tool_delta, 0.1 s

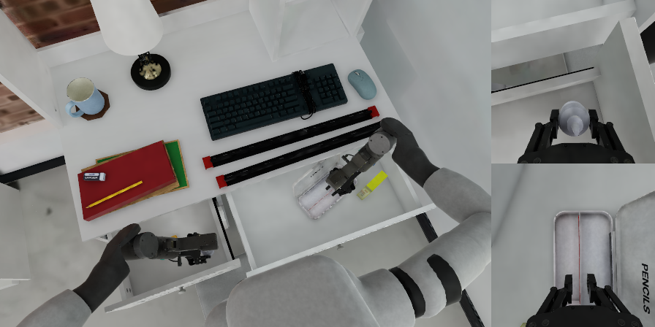R 277 1126 283, -38 87 -32, -65 -1 76, 19. L -117 1101 95, 54 84 5, 9 1 -100, 38. Camera 1028, 0 95 31, 100 0 0

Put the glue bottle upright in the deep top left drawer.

R500500500500500500499 L472503524498499501484
